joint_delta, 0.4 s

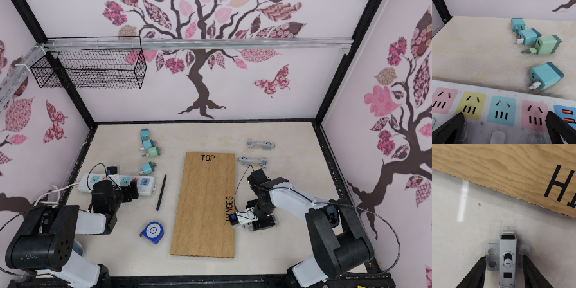R joints 21 88 46 -46 -11 -84, 209 -188 20, -6 19 -98, 97 26 -1, 43. L joints 1 91 19 44 -1 -3, 374 317 51, 88 5 -46, 7 -100 2, 94. Camera -118 -52 883, 63 0 -77, -2 -100 -1

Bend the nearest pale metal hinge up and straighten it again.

R500501498508498509457
